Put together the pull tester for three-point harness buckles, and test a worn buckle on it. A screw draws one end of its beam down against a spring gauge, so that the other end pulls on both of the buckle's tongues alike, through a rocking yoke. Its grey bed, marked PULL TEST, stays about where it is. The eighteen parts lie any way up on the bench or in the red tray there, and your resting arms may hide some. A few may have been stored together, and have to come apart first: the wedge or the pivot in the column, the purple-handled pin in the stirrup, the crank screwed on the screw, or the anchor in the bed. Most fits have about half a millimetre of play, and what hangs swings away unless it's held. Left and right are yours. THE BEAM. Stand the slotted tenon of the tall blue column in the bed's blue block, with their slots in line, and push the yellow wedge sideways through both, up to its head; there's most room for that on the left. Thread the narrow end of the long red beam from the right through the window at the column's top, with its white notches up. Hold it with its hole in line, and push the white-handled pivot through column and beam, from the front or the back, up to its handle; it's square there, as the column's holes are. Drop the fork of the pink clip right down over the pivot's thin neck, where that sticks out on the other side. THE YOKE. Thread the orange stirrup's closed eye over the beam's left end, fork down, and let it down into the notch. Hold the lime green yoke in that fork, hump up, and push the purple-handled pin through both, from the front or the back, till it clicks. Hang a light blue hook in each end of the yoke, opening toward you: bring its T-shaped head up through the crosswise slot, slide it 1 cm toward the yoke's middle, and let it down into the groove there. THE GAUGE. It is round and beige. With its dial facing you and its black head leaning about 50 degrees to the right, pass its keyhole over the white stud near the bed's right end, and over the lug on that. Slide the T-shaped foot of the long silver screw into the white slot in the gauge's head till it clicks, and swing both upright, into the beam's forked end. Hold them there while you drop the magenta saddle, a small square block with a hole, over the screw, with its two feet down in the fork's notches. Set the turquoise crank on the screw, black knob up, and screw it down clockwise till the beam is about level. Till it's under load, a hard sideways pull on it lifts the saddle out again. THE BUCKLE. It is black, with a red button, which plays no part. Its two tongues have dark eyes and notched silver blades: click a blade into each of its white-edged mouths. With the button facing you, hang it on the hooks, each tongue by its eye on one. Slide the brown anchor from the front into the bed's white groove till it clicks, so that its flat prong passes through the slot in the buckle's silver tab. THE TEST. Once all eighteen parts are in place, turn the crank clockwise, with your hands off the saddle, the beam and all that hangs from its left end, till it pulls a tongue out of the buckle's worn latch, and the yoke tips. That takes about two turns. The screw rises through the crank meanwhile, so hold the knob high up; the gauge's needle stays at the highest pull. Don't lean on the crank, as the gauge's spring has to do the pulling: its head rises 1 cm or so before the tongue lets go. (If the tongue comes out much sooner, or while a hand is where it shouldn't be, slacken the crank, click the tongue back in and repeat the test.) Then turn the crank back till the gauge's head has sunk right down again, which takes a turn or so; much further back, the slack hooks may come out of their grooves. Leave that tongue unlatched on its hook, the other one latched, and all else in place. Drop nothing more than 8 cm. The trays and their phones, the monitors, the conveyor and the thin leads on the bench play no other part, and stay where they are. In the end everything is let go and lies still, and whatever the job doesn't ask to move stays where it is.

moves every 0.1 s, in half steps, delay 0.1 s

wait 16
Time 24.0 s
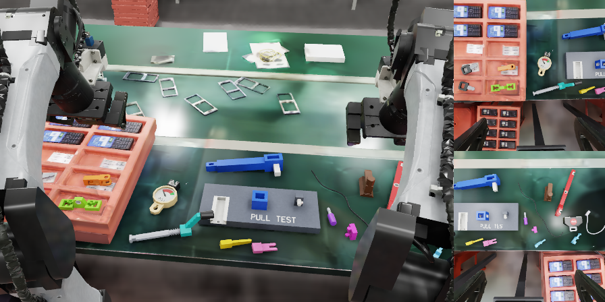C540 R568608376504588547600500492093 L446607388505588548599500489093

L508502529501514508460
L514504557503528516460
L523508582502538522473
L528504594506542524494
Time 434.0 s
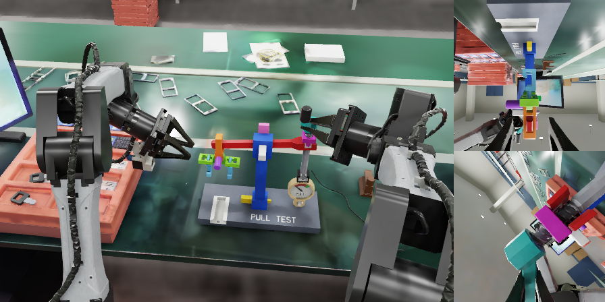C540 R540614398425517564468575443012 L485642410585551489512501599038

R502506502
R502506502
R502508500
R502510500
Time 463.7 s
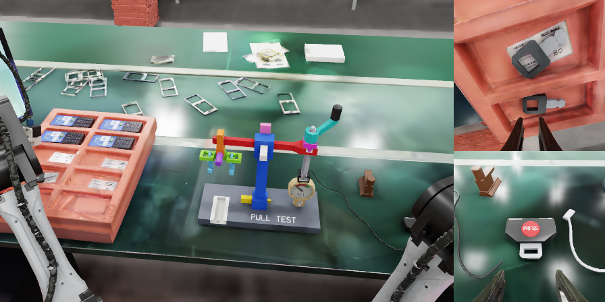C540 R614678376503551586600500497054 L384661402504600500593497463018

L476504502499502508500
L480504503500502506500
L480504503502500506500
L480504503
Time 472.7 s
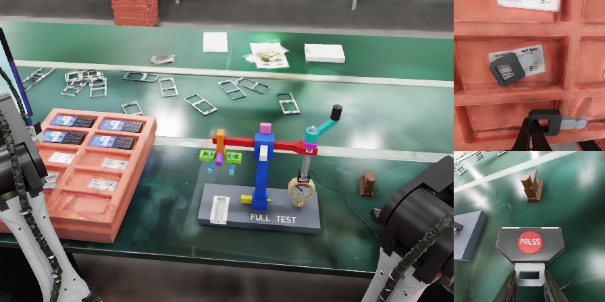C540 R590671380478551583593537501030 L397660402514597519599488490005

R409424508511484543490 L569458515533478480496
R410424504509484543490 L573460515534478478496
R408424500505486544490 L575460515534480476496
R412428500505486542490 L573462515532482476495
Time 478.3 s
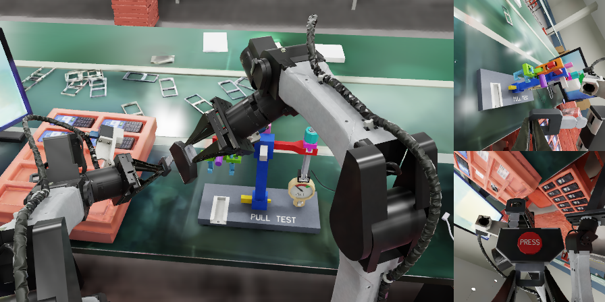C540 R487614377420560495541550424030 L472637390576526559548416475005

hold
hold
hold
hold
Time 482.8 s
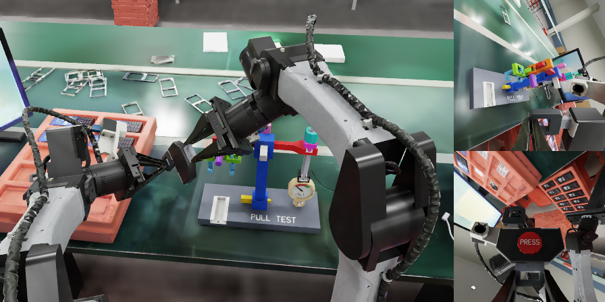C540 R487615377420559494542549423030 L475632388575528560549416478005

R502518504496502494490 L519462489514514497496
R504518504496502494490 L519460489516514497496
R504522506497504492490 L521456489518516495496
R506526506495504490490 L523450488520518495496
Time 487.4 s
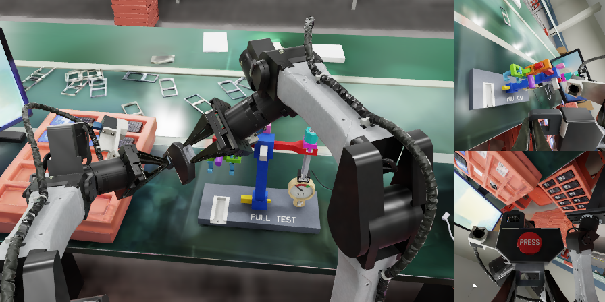C540 R487615378419558494541549423030 L475630388575528560550416477005

R510532505495506486490 L502506496
R510530503495506486490 L502504496
R510530503495506486490 L502504496
R504510498496502494490 L496514500494496500496
R500494496500500500490 L494522502492494501496
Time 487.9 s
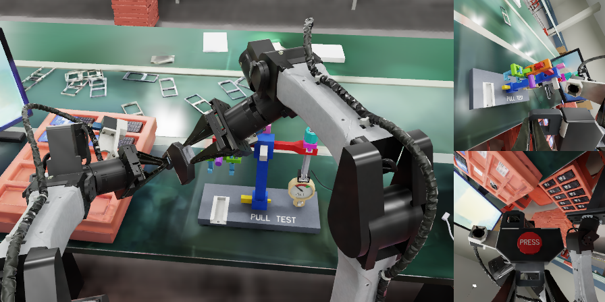C540 R486616378419558494541549423030 L475630388575528560549416477005

R497482492502498506490 L492530501488492503496
R493472491501496510490 L490534503486490503496
R493468489503496512490 L488538505486490503496
R494474494503498508490 L492530503488492503496
R496480496502498506490 L494524504492494503496
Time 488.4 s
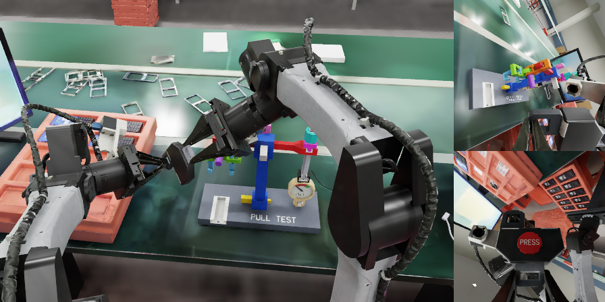C540 R486615377419558493541549423030 L475630388576527559549416477005

R498486498502500504490 L496520504494494504496
R500492498500500502490 L498514502496496502496
R502498500500502498490 L500508502498498502496
R504502502 L502504500500500502496
R504502502 L502504502500500502514
L502504502500500502509
L500504502500500502506
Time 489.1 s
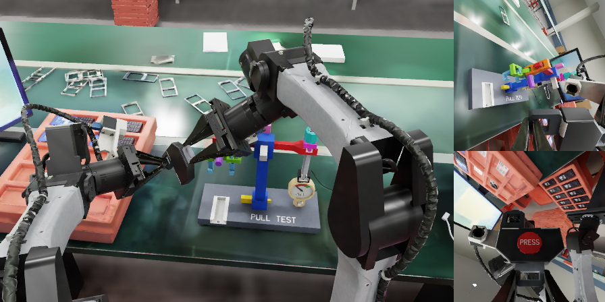C540 R486616377419558493541549423030 L475629387577526558548416475015

L496510504498496504500
L498510504498496504500
L498510504498496504500
L498510504498496504500
L498510504498496504500
L498510504498496504500
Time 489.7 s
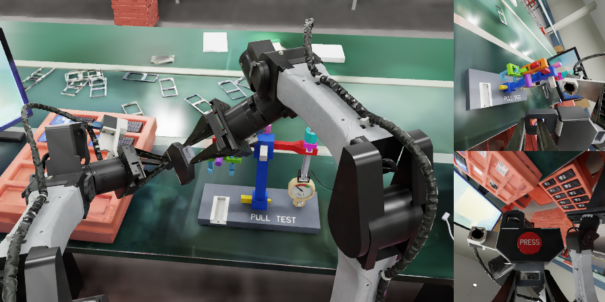C540 R486616377419558493541549423030 L475629387577526559548416475014

L498508504
L496508504
L496506502
L496506502
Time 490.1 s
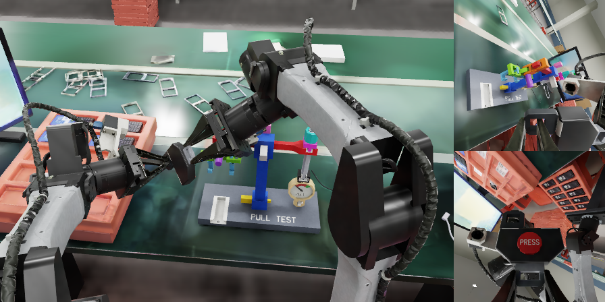C540 R487616378419558494541549423030 L476630388576527559549417474014

L496506502
L496506502
L496506502
L496506502
L496506502
L496504502
L496504502
L496504502
L498504502
L498504502
L498502502
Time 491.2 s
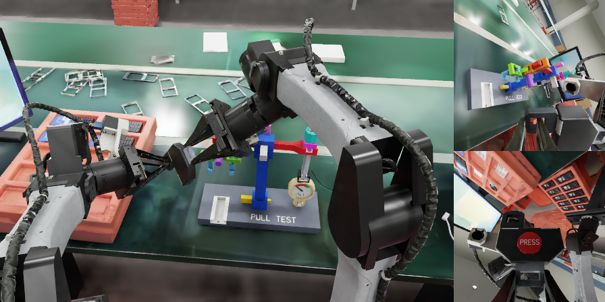C540 R487616378420559494541549423030 L475630388576527559549417475014

L498502502
R498496498
R498496498
R500496498
hold
R500496498
R498496498
R498496498
R498496498 L488498495
L477496488498496500500
L464490473
L457482459
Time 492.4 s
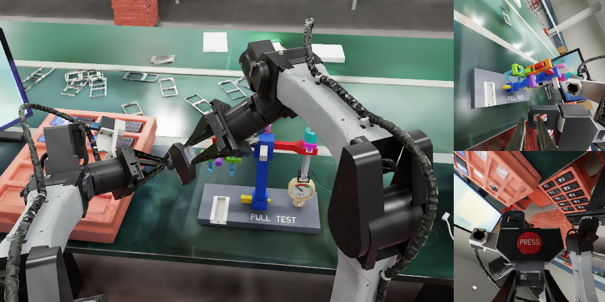C540 R487616378420559494541549423030 L472630387574529561550416478014

L460484475507504515505
L468492496510506527505
L471500518509508539500
L460508533509504545500
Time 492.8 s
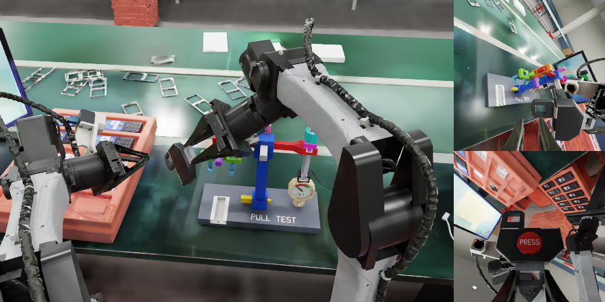C540 R487616378420559494541549423030 L465626387570533563559423474018

L445508544507500551500
L434510552506500555500
L452514535503500540500
L448518533501502542500
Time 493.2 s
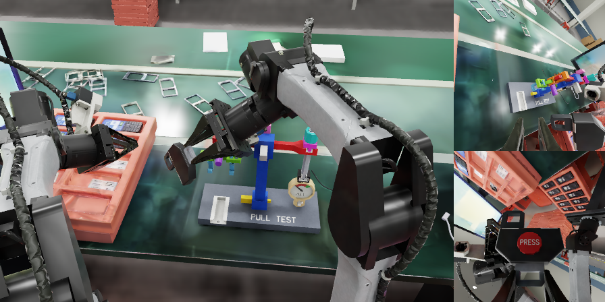C540 R487616378420559494541549423030 L456625397561546565576442470018

L444522532499504544500
L429518545499508550500
L423522547496510554500
L423530539492514554500
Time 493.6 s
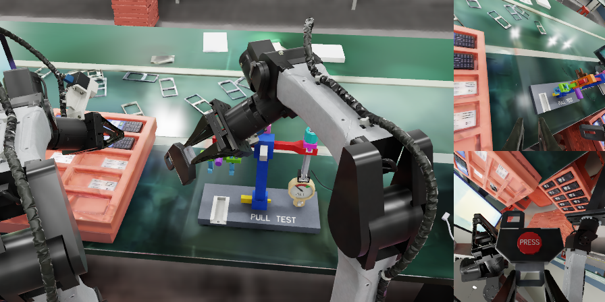C540 R487616378420559494541549423030 L447625405552557564585459467018

L424534533490516553500
L424540527488520551500
L424542523486522551500
L425546519483524549500
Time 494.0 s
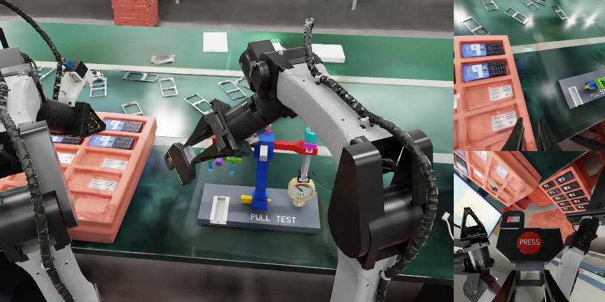C540 R487616378419559494541549423030 L435627413540570560590482461018

L425548515481526549500
L425552509479528547500
L428554503477530545500
L428556497475532542500
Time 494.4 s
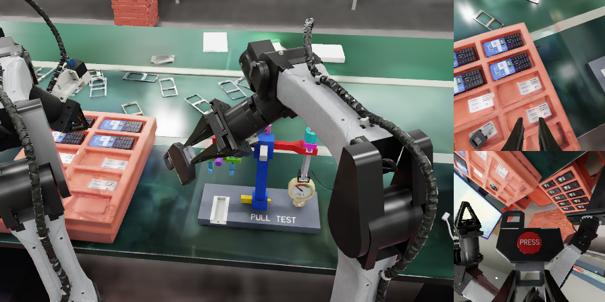C540 R487616378419559494541549423030 L422633419527582550586503448018

L430556493473534540500
L431558489471536536500
L433560485470538534500
L435562480466538532500
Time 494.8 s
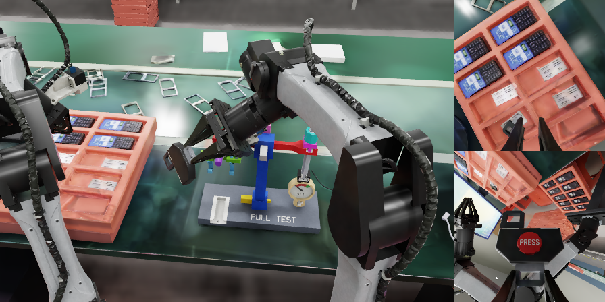C540 R487616378419559494541549423030 L411639422517591539574514434018

L438564474464540530500
L440564470464542528500
L442564466462542525500
L445564460460542521500
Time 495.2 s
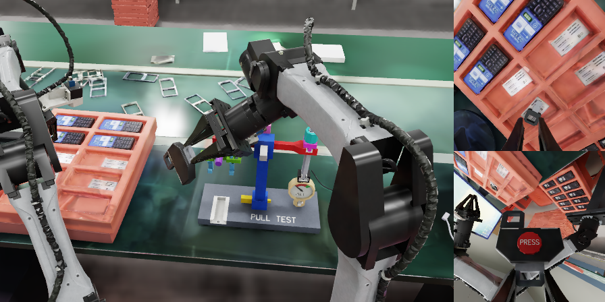C540 R487616378419559494541549423030 L402645423509596527559517421018

L447562458459544519500
L451564457459542515500
L455564455459540513500
L473552454466528506500
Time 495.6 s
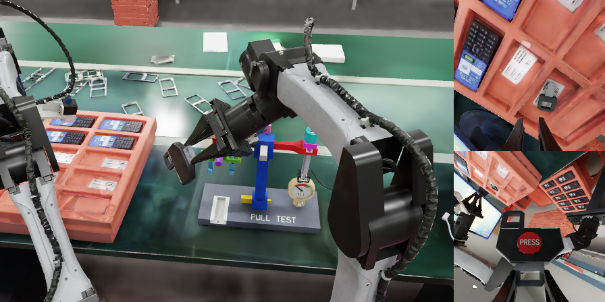C540 R487616378419559494541549423030 L393652422500599514541513410018

L480550463472520500500
L484546469476512498500
L484546477480508497500
L492550475480504495500
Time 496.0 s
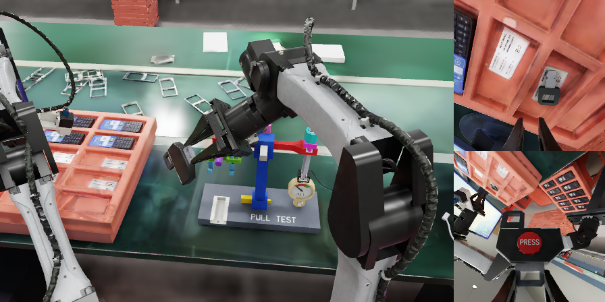C540 R487616378419559494541549423030 L389656421498600508533509406018

L500548474482502493500
L504542474484502493500
L506538474486500493500
L504530476488500493500
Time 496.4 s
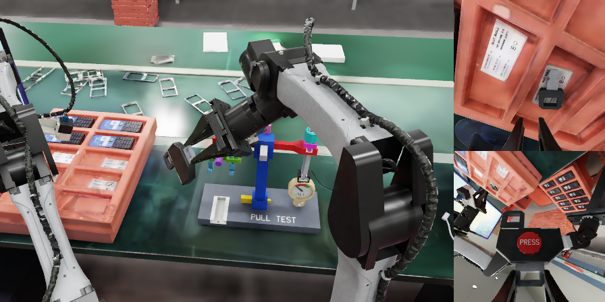C540 R487616378419559494541549423030 L388660421498600505532506405018

L503528480490500495500
L501526484492500495500
L503526480490500495500
L506522476490500495500
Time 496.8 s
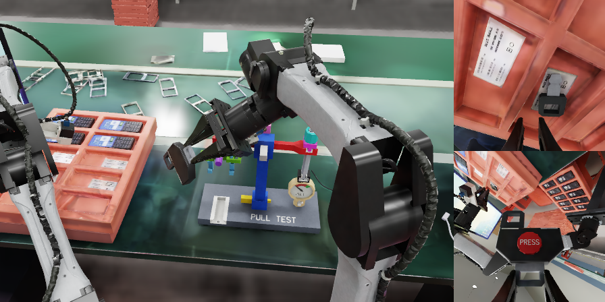C540 R487616378419559494541549423030 L388663421498600505531505405018

L506520476490500493500
L506516474490500493500
L503506478492498495500
L505506478492498495500
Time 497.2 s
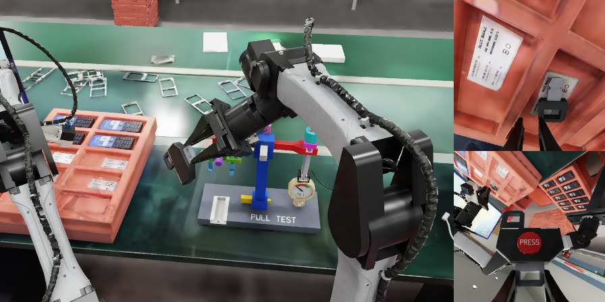C540 R487616378419559494541549423030 L388664421499600504531504405018

L505506478492498495500
L506506476492498495500
L505504478492498495500
L503498484494500498500
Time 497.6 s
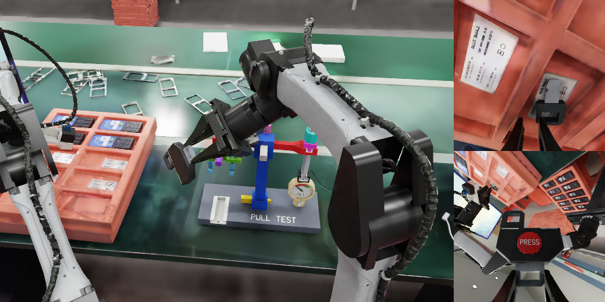C540 R487616378419559494541549423030 L388666419500600501532501405018

L503492490
L504492494
L502492498
L502492500
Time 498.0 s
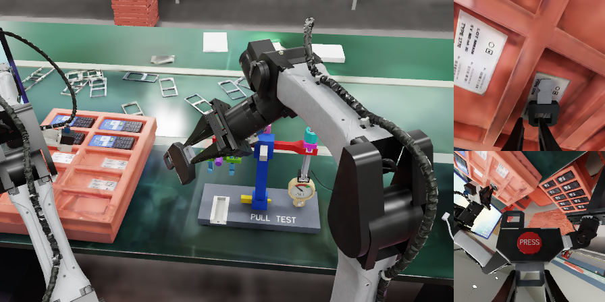C540 R487616378419559494541549423030 L389666417501600499532499405018

L500492502
L500492504
L500492504
L500492504
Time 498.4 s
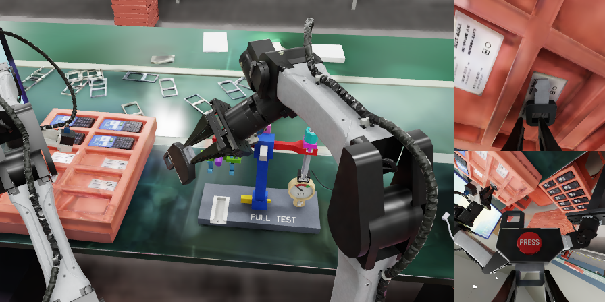C540 R487616378419559494541549423030 L389666417501600499532499405018

L500494504
L500496504
hold
hold
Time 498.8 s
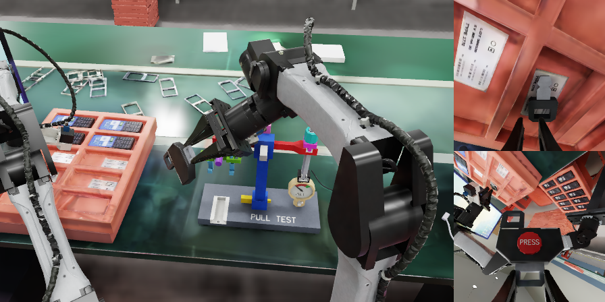C540 R487616378419559494541549423030 L389665418500600501531500405018

L502504500
L502504500
L500504500
L500504500
L500504500
L500504500
L500506500
L502508500
L502510502
L502512500
L502514500498500498500
L500518500
L500520502500500498500
L500522502
L502524502
L502522502
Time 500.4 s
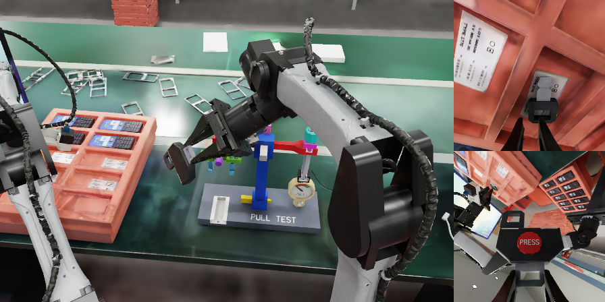C540 R487616378419559494541549423030 L389666418501600500531500405018

L502520502
L502516502
L502510502
L500508502
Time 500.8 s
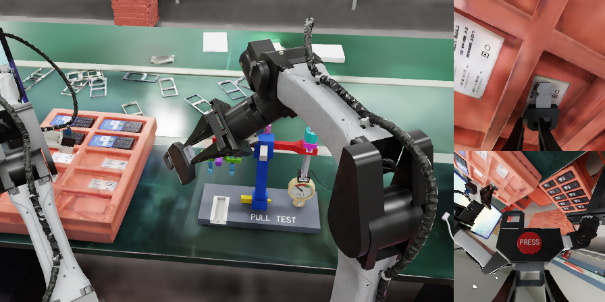C540 R487616378419559494541549423030 L389667418501600500531499405018

L500508502
L500508502
L500508502
L500508502
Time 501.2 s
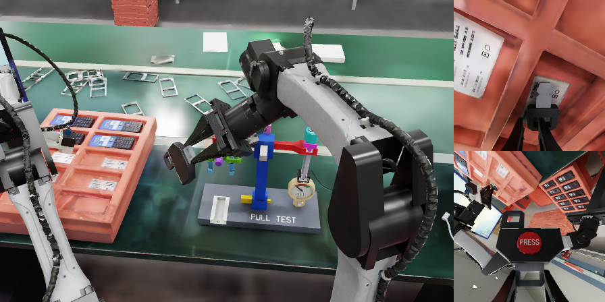C540 R487616378419559494541549423030 L389667418501600500531500405018

L500508502
L502508502
L502508500
L502508500
L502508500498500498482
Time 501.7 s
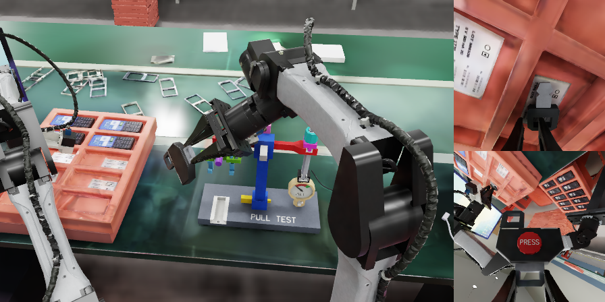C540 R487616378419559494541549423030 L389667418501600500531500405012

L502506500498500498482
L502508502498500498494
L502508502498500498495
L500506502498500498495
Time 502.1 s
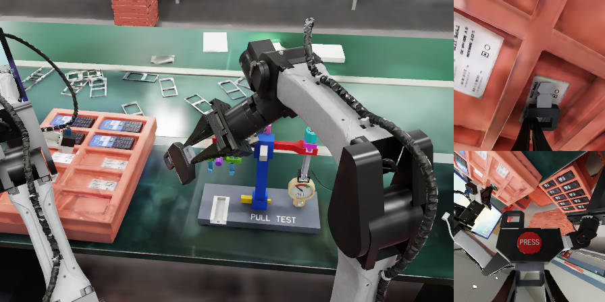C540 R487616378419559494541549423030 L389667418501600501531500405005

L500506502498500498495
L500506502
L500506502
L500506502
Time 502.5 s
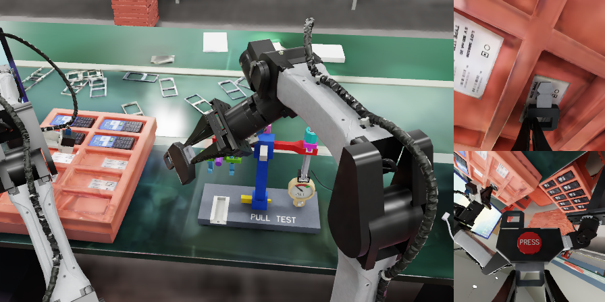C540 R487616378419559494541549423030 L389667418501600500531499405005

L500506502
L502506502
L500506502
L502498496
L505490490496500498495
L501486492498500500495
L496482498
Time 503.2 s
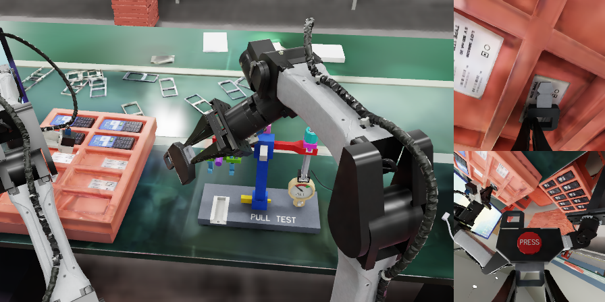C540 R487616378419559494541549423030 L389667418502600499531499405005

L503472490
L507460482498500498495
L507452482498500500495
L507444486500500502495
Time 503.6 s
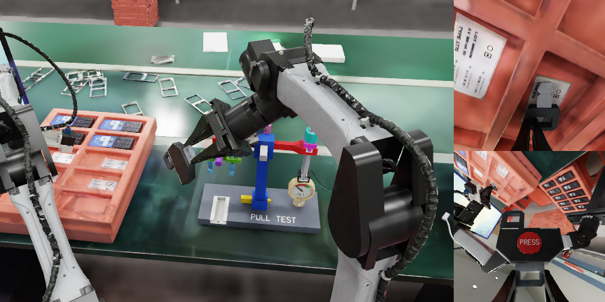C540 R487616378419559494541549423030 L389665418502600500531499405005

L505452486
L507466482
L507474480
L507474482
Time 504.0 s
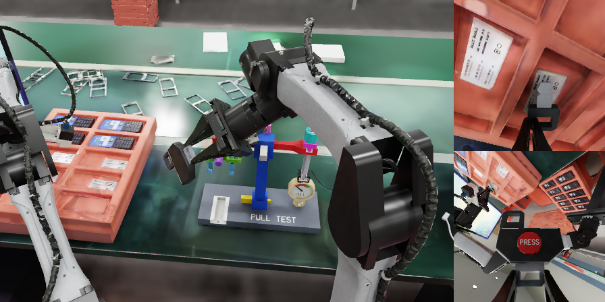C540 R487616378419559494541549423030 L389663418502600501531500405005

L505474484
L505474484
L503476486
L501478490
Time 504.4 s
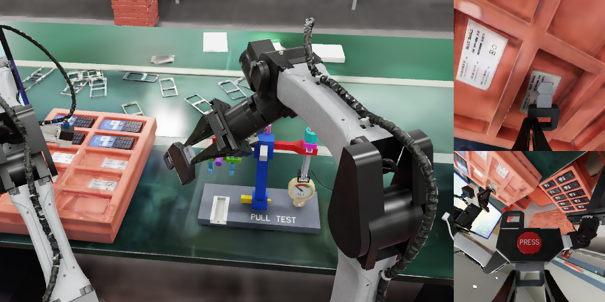C540 R487616378419559494541549423030 L390663417503600499531498405005

L500478494
L498480498
L496480500504500504495
L496480500504500504495
